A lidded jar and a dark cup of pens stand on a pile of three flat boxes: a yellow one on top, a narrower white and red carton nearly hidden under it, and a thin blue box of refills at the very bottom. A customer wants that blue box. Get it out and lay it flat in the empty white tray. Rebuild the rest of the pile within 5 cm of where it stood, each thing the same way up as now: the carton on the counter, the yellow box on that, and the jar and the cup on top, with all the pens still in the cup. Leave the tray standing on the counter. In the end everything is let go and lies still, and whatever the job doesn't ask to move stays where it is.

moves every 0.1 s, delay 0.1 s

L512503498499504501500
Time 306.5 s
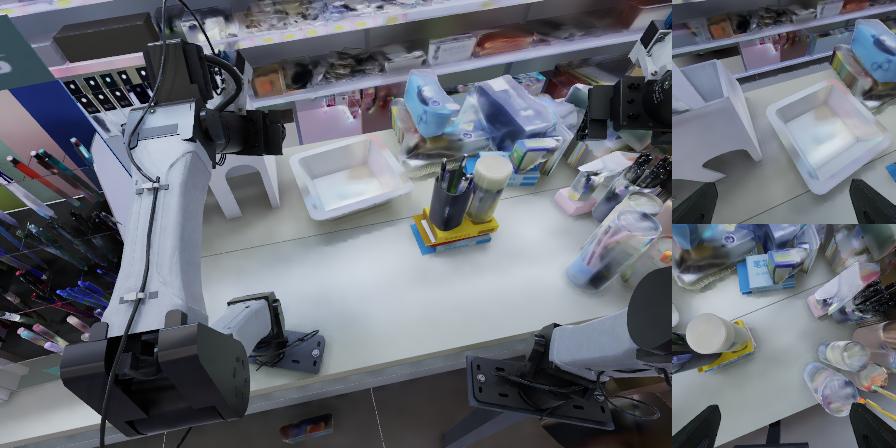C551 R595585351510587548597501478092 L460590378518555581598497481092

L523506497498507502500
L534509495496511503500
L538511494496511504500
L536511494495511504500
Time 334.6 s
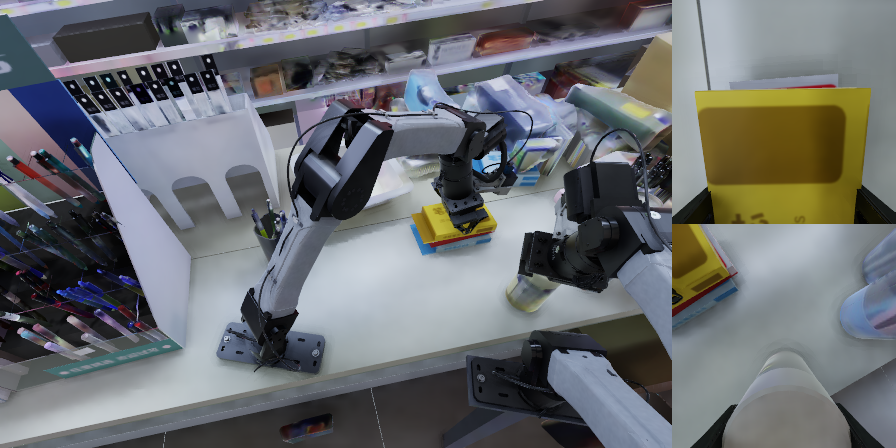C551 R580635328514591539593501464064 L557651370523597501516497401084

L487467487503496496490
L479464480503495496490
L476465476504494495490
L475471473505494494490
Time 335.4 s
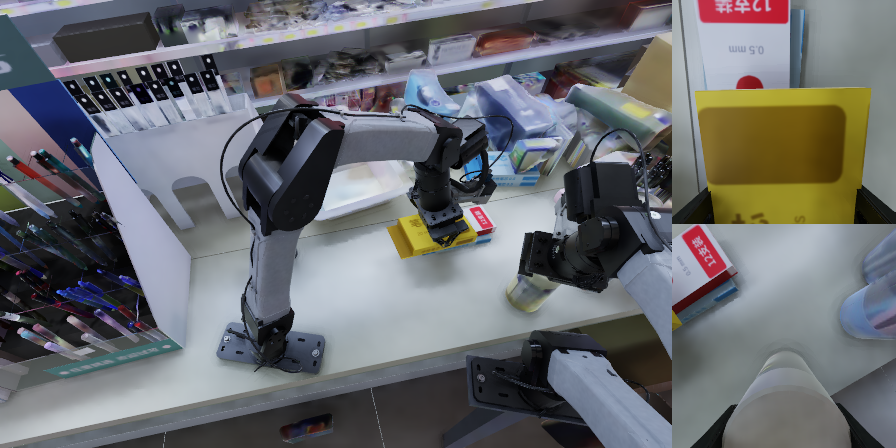C551 R580635328514591539593501464064 L541646357523597504525498403084

L472492469503493496490
L480490476503494496490
L480491477503494496490
L477494476503493496490
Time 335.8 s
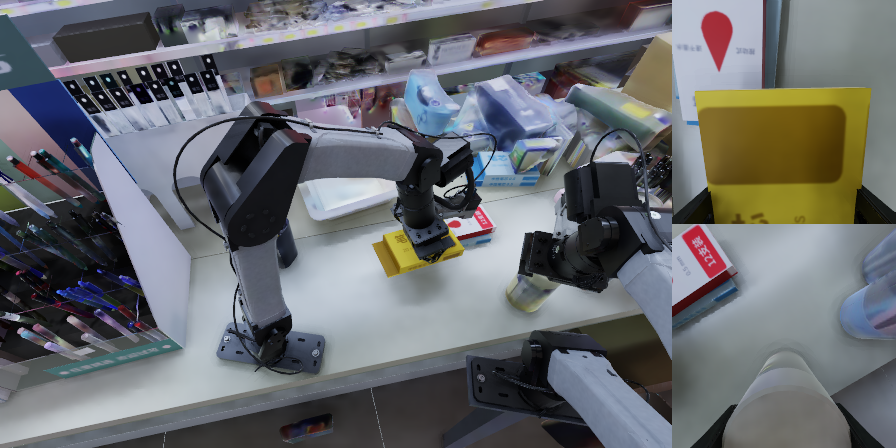C551 R580635328514591539593501464064 L533646349522597505530498405084

L471497470503493496490
L481494479503494495490
L482499481503494495490
L482506481503494496490
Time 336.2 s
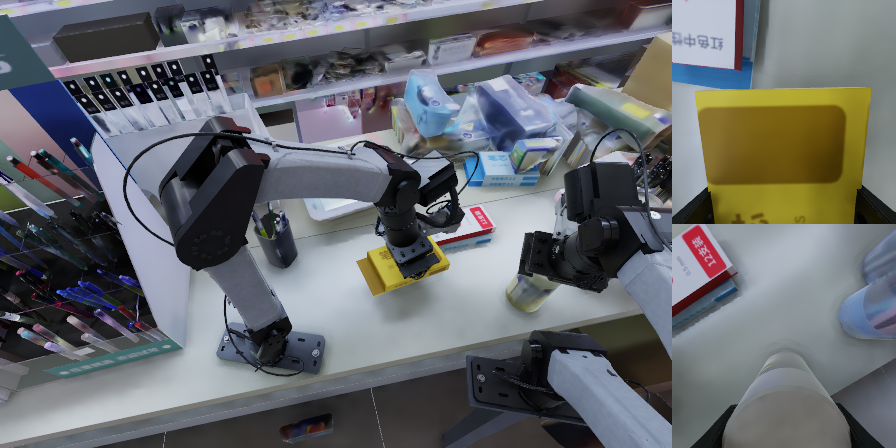C551 R580635328514591539593501464064 L525648341523597507535499406084

L478509477502495498490
L486511485502496497490
L493512493503496496490
L496512497502497497490
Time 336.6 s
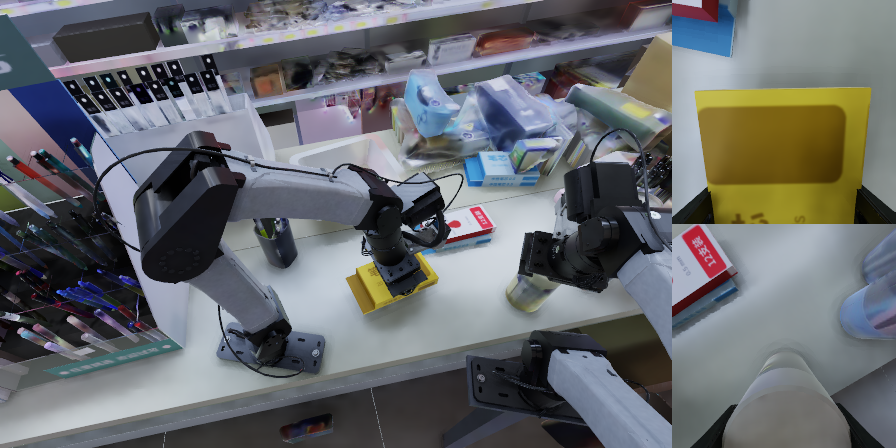C551 R580635328514591539593501464064 L520653336523597508538499407084

L496510496502498498490
L498508497502499497490
L498506497
L498506497
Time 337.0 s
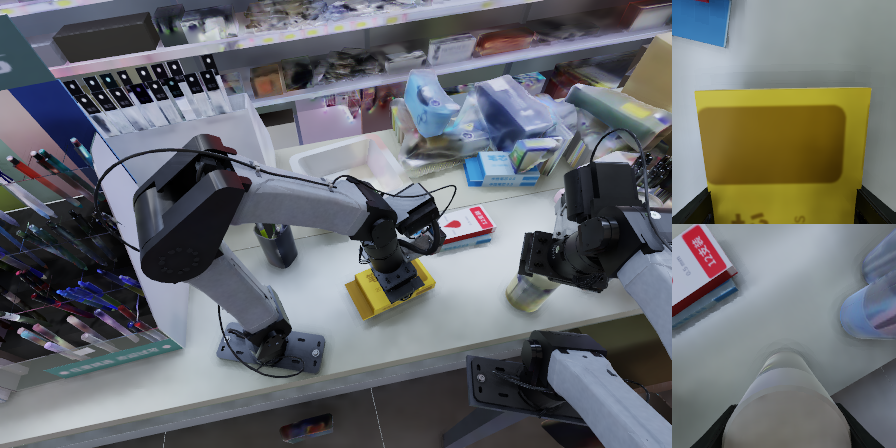C551 R580635328514591539593501464064 L519657335524597509539499408084

L500506498
L499508498
L498510497
L497508497
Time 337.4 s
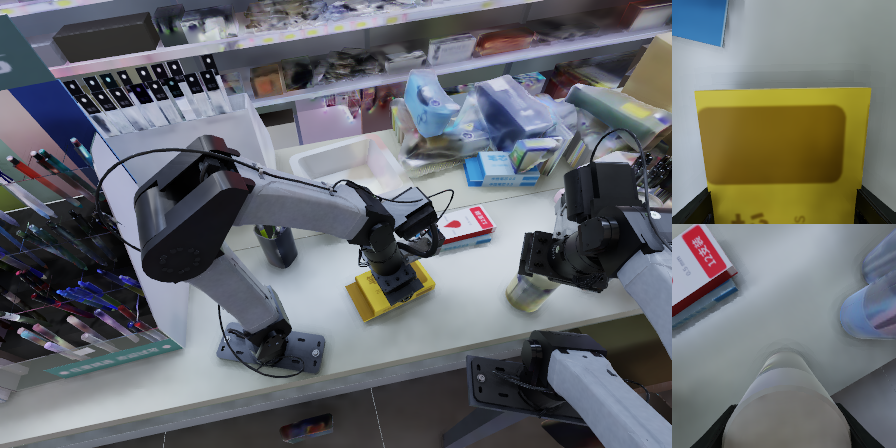C551 R580635328514591539593501464064 L519659335525596510539499408084

L498504497
L499502497
L499501498
L499501498
L499501497
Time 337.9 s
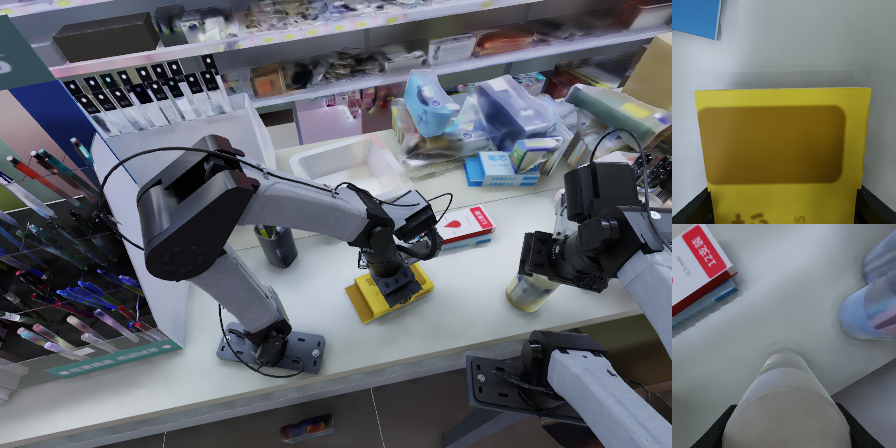C551 R580635328514591539593501464064 L519660335525596509539499408084

L499500498
hold
L501497501
L501497500
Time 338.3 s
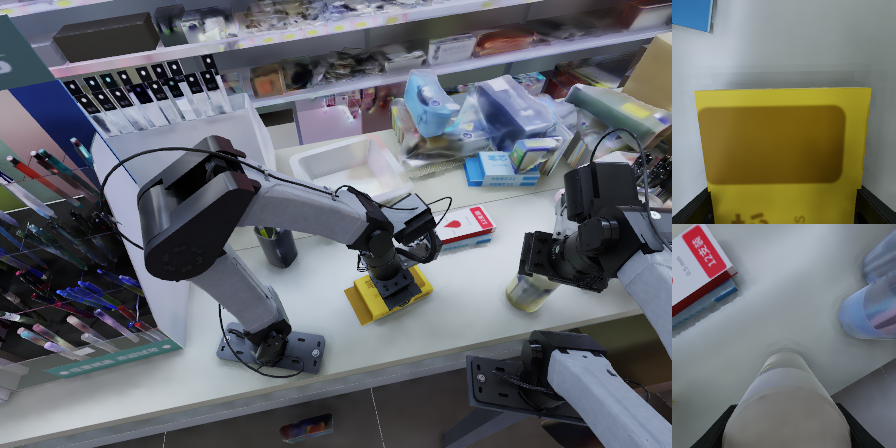C551 R580635328514591539593501464064 L518661335524597510539499408084

L501497500
L501498500
hold
hold
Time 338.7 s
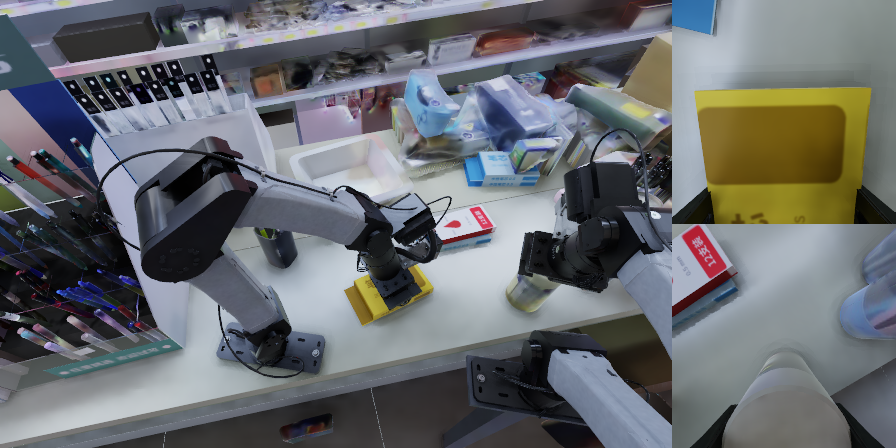C551 R580635328514591539593501464064 L518660335525596510540499408084

hold
L500499500500500500514
L500500500500500500509
L500500500500500500506
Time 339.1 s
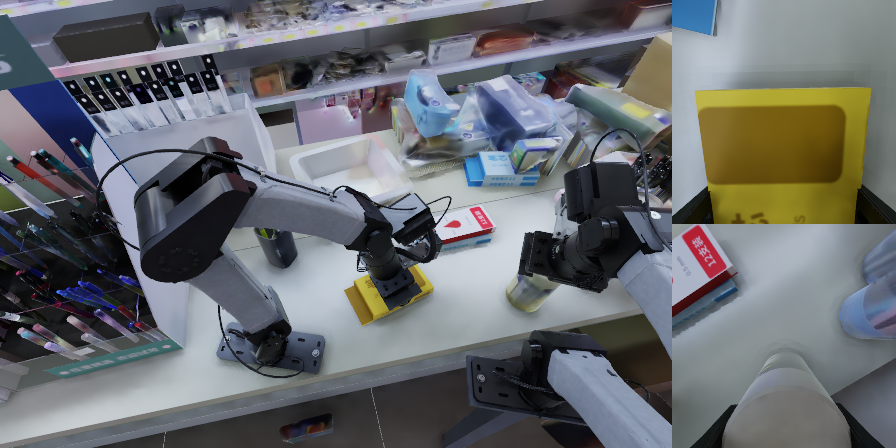C551 R580635328514591539593501464064 L518660335525596510540499408088

hold
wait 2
L500494500
L500488500
L501482501
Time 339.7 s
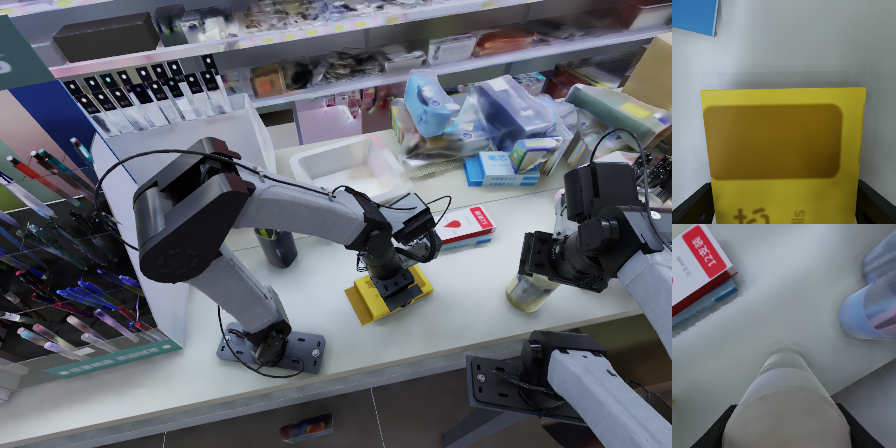C551 R580635328514591539593501464064 L518660334525596510540499408091

L506476503
L508472505
L508470504
L517465512501502498500
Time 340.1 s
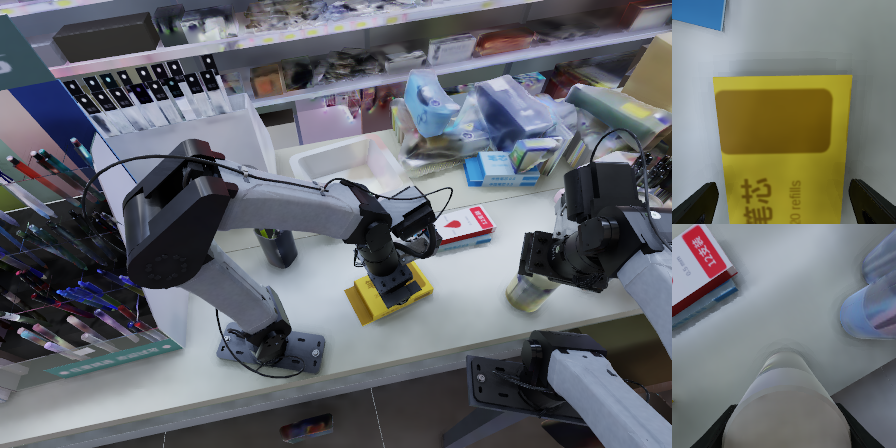C551 R580635328514591539593501464064 L517655334523597509540499408091

L526460520501503498500
L535469528501505498500
L535486531500507499500
L532498531499508501500
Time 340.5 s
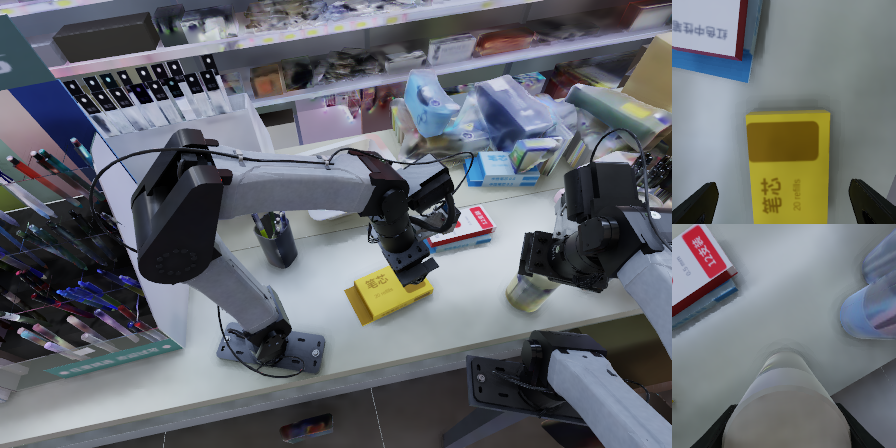C551 R580635328514591539593501464064 L525644339526596511538500407091

L524500523499507502500
L526499523499508501500
L529499526498508500500
L533501531498508500500
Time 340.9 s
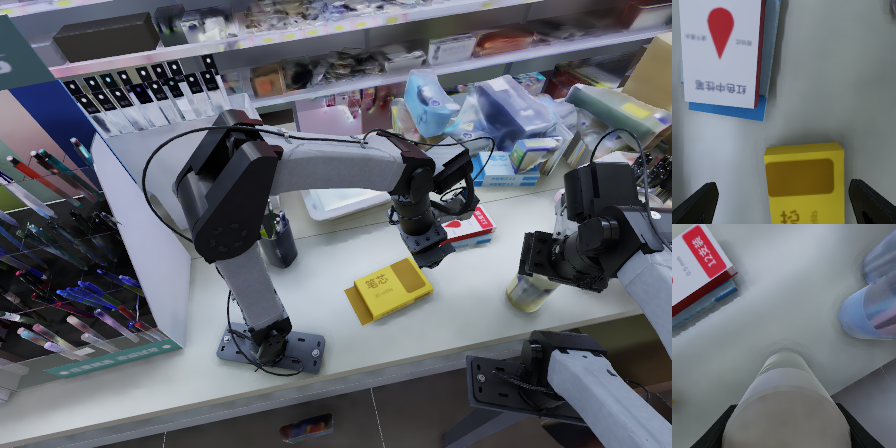C551 R580635328514591539593501464064 L534644347525596510533502406091

L525502524498507500500
L525502523498508500500
L528502526498508500500
L532503530498508500500
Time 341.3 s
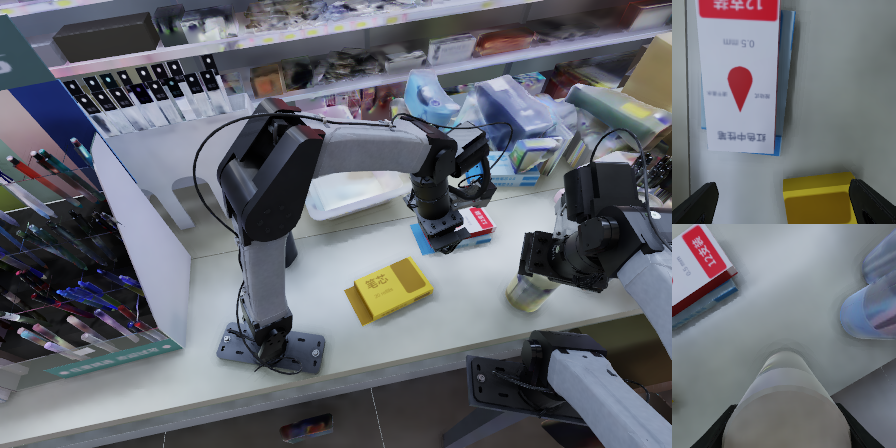C551 R580635328514591539593501464064 L544643356526596509527502404091

L525505524498507501500
L521504521498506500500
L519503519498506500500
L517503518498505500500
